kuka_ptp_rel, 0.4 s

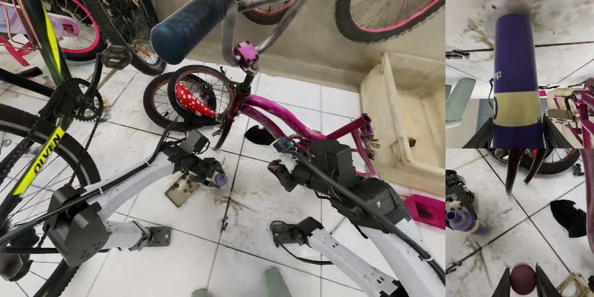R joints 26 54 63 -58 -9 -11, 213 -173 249, 51 43 -74, 65 -76 0, 25. L joints -38 96 66 -45 45 -112, 198 4 131, -27 -68 -68, 92 -38 1, 52. Camera 54 0 725, 43 -2 -90, -2 -100 1

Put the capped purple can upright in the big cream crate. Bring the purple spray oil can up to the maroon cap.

R: GRIP(0.0)
L: PTP_REL {A1 0.09, A2 0.14, A3 -0.60, A4 0.86, A5 0.06, A6 0.08}
L: GRIP(10.7)
